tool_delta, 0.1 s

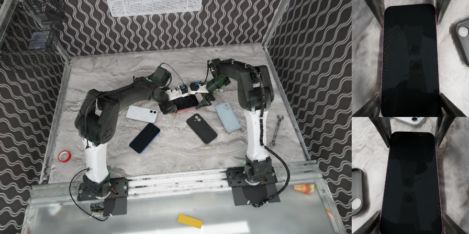R 76 833 516, -71 66 -26, -34 2 94, 75. L -30 812 481, 43 89 17, 31 3 -95, 71. Camera 848, -2 89 46, 100 2 0

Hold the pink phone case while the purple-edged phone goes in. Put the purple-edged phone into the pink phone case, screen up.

R501501500500500500459 L501500498501500501497
